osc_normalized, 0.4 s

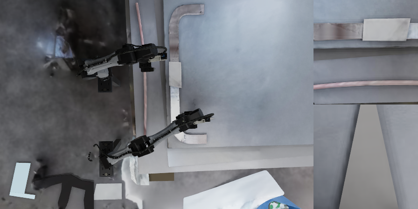R 525 -24 34, 42 -2 -91, 4 -100 4, 55. L 281 298 308, 48 2 -88, 1 -100 -2, 93. Camera 240 68 2000, 3 0 -100, 100 -2 3

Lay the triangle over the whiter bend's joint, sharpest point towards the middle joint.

[0.011, 0.001, 0.037, 0.007, -0.001, -0.008, -0.09, 0.000, 0.000, 0.000, 0.000, 0.000, 0.000, -0.98]
